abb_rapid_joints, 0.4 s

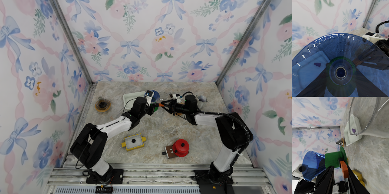R joints 20 105 52 37 -44 80, 398 -35 154, 40 89 -21, -12 -18 -98, 30. L joints -35 90 53 15 -5 -1, 397 46 180, 79 -46 -40, -50 -86 0, 58. Camera -120 83 879, 63 0 -78, 0 -100 1
T_ROB_R: MoveAbsJ [20.1,104.7,51.5,36.8,-44.5,79.8], vmax, fine, tool0;
T_ROB_R: g_MoveTo 30.0;
T_ROB_L: MoveAbsJ [-34.5,90.1,52.7,14.7,-4.8,-1.2], vmax, fine, tool0;
T_ROB_L: g_MoveTo 58.2;

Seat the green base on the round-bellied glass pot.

T_ROB_R: MoveAbsJ [19.6,106.7,49.9,41.7,-44.0,80.0], vmax, fine, tool0;
T_ROB_R: g_MoveTo 30.4;
T_ROB_L: MoveAbsJ [-34.4,90.2,52.9,14.1,-4.7,-1.0], vmax, fine, tool0;
T_ROB_L: g_MoveTo 17.6;
